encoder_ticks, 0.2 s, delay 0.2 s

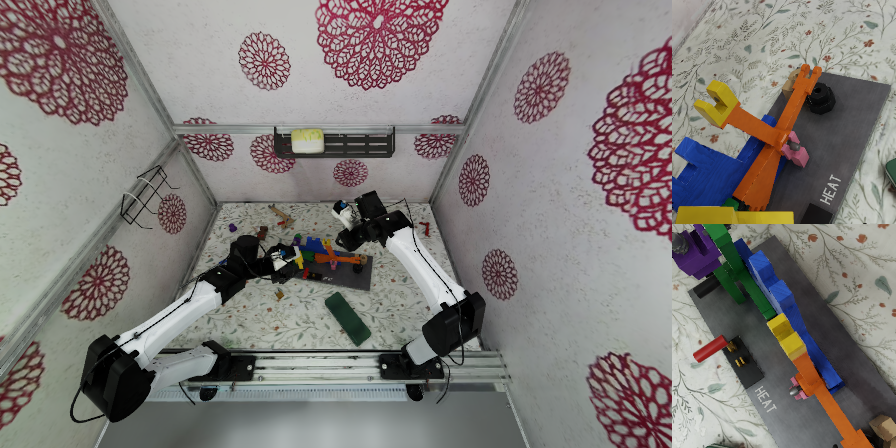R joints 25 89 92 -58 -20 -12, 330 -87 267, 35 52 -78, 71 -69 -13, 37. L joints -28 66 47 -11 28 36, 272 62 225, 43 -78 -45, -90 -31 -31, 61. Camera -118 -61 887, 64 -1 -77, -1 -100 0
2328,3061,3090,1387,1823,1909,37,1725,2795,2588,1927,2364,2453,61

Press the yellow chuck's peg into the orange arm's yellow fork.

2328,3061,3090,1387,1823,1909,37,1717,2850,2591,2091,2400,2655,19
